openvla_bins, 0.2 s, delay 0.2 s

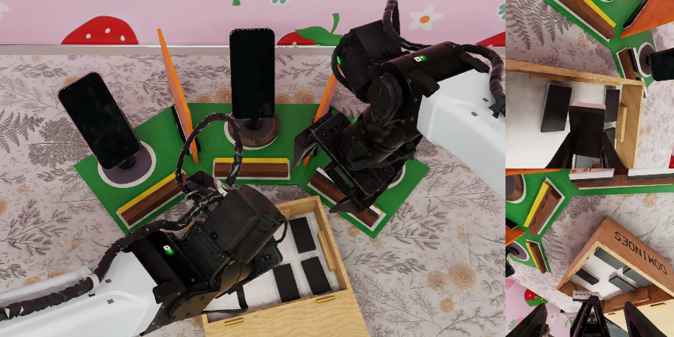R 87 20 695, -41 47 78, 65 75 -11, 76. L 7 107 709, 34 -2 94, 80 -52 -30, 27. Camera 759, 0 -53 -85

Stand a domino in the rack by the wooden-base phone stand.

124 130 127 124 124 131 204 131 125 129 134 132 124 43
